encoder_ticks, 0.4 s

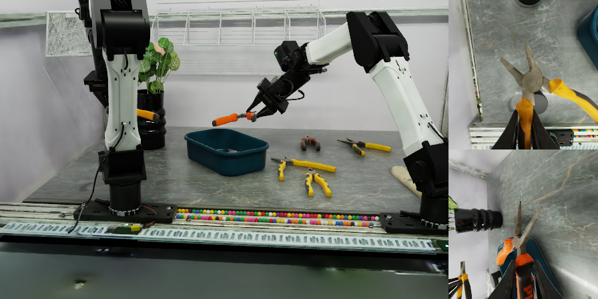R joints 31 128 106 -24 -26 47, 469 62 119, 31 70 -65, 4 -69 -72, 24. L joints 26 74 69 -72 6 26, 234 396 168, 24 1 -97, -1 -100 -1, 18. Camera -854 29 394, 96 8 -28, 9 -100 0
2405,3505,3256,1777,1749,2584,24,2347,2893,2833,1233,2117,2348,18

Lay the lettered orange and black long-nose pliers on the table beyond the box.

2377,3544,3227,1985,1852,2764,0,2347,2893,2833,1233,2117,2348,0
